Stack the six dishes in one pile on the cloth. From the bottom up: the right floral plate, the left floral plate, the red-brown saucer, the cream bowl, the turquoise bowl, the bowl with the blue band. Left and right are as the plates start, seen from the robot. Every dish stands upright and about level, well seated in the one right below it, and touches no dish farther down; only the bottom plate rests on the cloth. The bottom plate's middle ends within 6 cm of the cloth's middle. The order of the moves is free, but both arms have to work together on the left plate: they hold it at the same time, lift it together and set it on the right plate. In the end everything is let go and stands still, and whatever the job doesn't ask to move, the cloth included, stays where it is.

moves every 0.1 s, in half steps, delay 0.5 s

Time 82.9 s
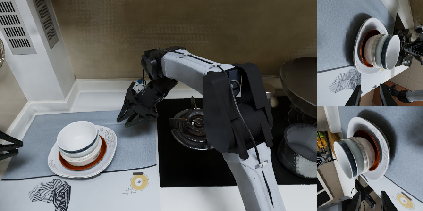C541 R469616362429567477566574512030 L407612339566563542561423520030

R500504498
R500504498
R500504498
hold
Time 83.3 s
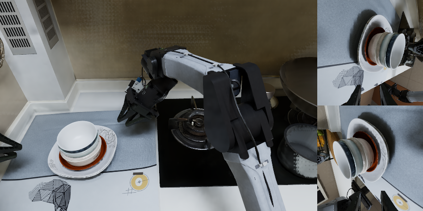C541 R470616363430568478565574518030 L406614338564567539562426525030

R500504498
R500504498
hold
R500504498
hold
R500502496
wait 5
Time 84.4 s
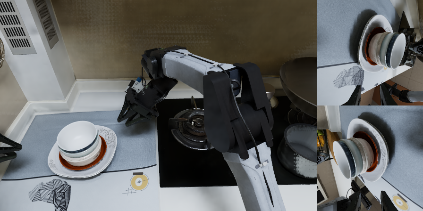C541 R470616363430568478565574519030 L406614338564567539563426524030

hold
hold
